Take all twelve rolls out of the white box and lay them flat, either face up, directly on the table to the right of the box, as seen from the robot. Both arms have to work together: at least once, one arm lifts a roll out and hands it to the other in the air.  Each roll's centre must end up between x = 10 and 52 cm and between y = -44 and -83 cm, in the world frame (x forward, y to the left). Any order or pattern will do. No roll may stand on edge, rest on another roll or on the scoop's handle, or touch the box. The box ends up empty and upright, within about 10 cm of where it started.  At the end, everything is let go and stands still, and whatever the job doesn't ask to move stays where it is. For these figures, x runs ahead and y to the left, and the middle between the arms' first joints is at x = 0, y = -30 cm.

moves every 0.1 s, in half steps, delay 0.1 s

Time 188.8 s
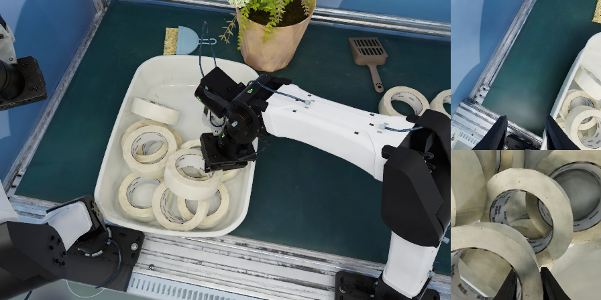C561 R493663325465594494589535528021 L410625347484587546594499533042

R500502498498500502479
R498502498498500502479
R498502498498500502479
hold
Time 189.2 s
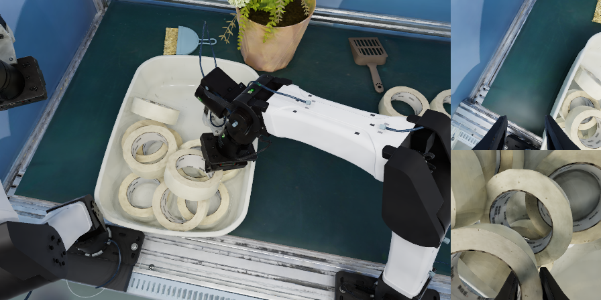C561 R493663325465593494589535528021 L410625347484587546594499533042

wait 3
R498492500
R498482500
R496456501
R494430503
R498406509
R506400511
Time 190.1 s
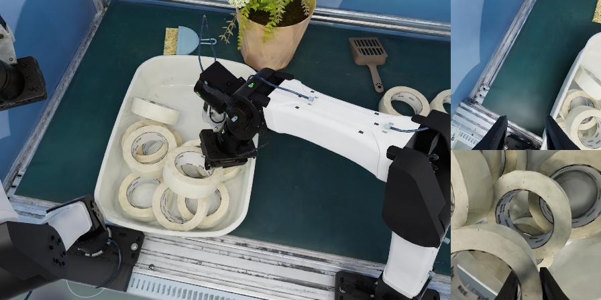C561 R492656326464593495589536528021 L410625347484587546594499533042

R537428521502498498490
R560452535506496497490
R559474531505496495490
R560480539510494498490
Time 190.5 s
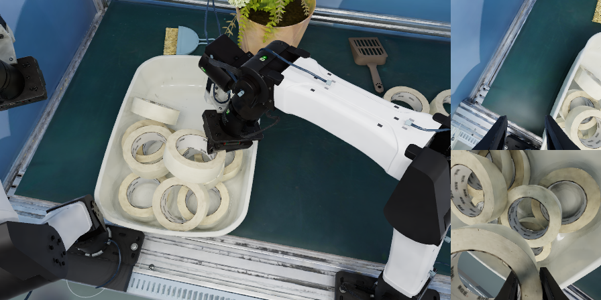C561 R498649331465594496590535527021 L410625347484587546594499533042

R561484541514490499490
R570488548516488499490
R557492540514490499490
R559494542514490499490
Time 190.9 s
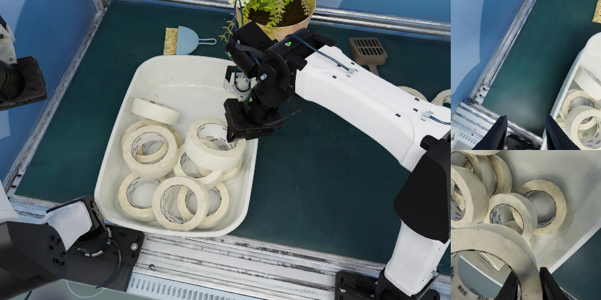C561 R507648338465594499589533530021 L410625347484587546594499533042

R563496541516488499490
R570496546518488499490
R556492538518490499490
R560492539518490499490
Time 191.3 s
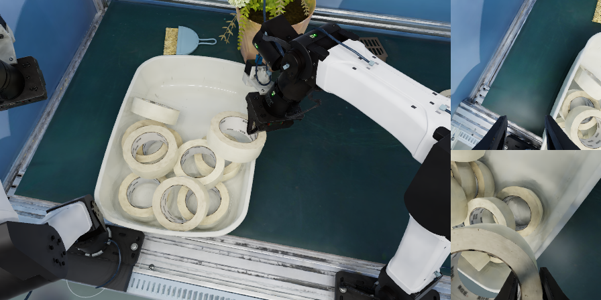C561 R518650344467594502589531534021 L410625347484587546594499533042

R564494539518488497490
R575496539520488496490
R561494533518490497490
R564494535518490497490
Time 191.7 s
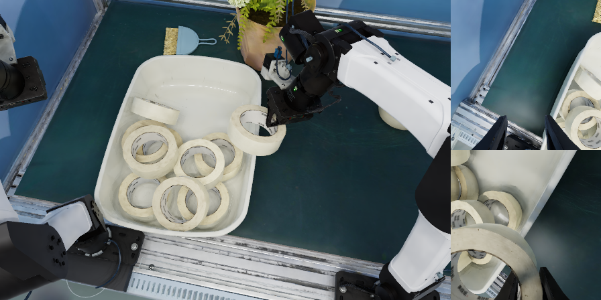C561 R529652348468595506589527537021 L410625347484587546594499533042

R564492539517488495490
R575496541517488495490
R561494533515492495490
R562494535515490493490
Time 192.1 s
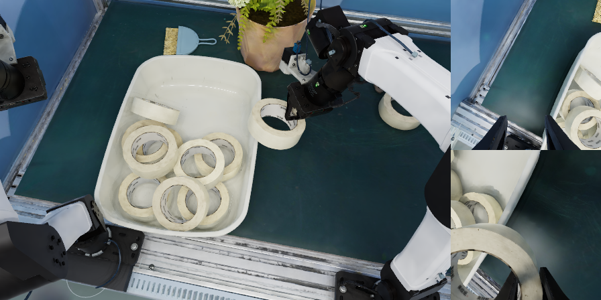C561 R539653354469595511588524541021 L410625347484587546594499533042

R562492539515488493490
R570490548517488493490
R559490542513490493490
R562492547513490491490
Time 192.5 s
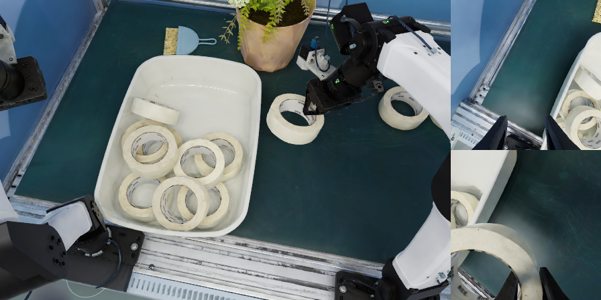C561 R549653358472595515588519544021 L410625347484587546594499533042

R562494549513488491490
R573500551510488490490
R561504541506492491490
R565504543506492491490
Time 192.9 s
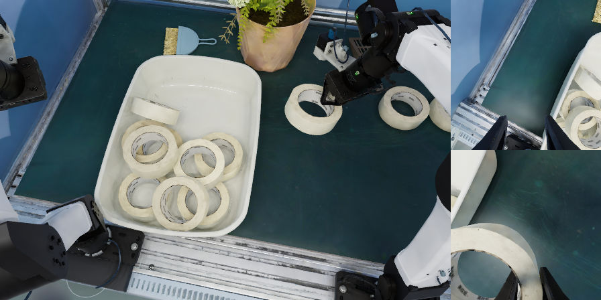C561 R559652365474594520587513548021 L410625347484587546594499533042

R566504544506490489490
R573506549506490489490
R556506536502492491490
R553510543500492492490
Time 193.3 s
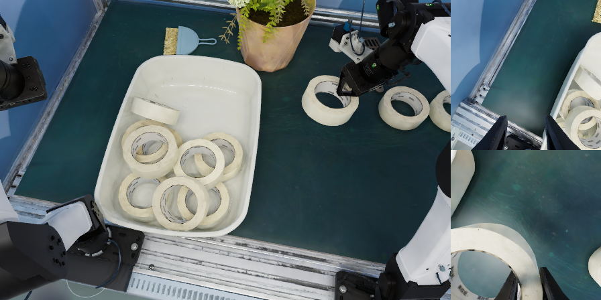C561 R569652371477594524586508550021 L410625347484587546594499533042

R549510554500492492490
R552512569500492492490
R556522569498492492490
R559528566497494493490
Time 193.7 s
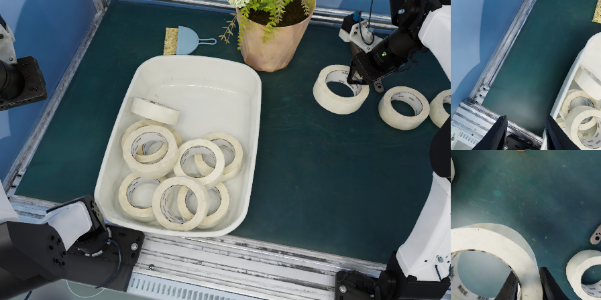C561 R576653382479594526585504553021 L410625347484587546594499533042

R557532562497494493490
R554542557495494493490
R553550551495494493490
R551552541493496495490
